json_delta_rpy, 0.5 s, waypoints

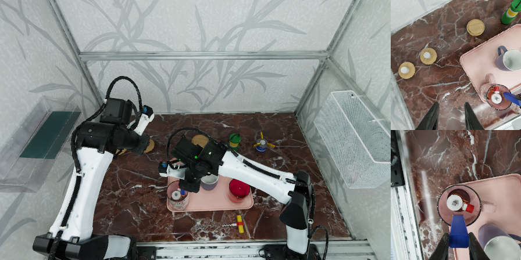R 204 97 191, 6 37 -93, 99 -17 -1, 21. L 304 236 325, 53 -18 -83, -45 -89 -10, 32. Camera -116 57 889, 64 -1 -77, -1 -100 0

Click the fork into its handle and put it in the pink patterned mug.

{"right": {"position": {"x": 1.0, "y": -3.0, "z": -6.9}, "rotation": {"roll": 0.8, "pitch": -0.6, "yaw": 0.2}, "grip": 0.00}, "left": {"grip": 0.34}}
